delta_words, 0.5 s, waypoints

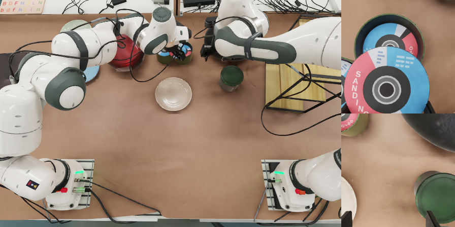R 196 819 546, 0 100 1, 99 0 12, 89. L 5 924 642, 15 97 18, 76 1 -64, 86. Camera 1038, -2 95 32, 100 2 0

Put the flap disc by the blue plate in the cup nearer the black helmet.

R right 0 L right 29 down 3 away 34 tipaway 0 close 14
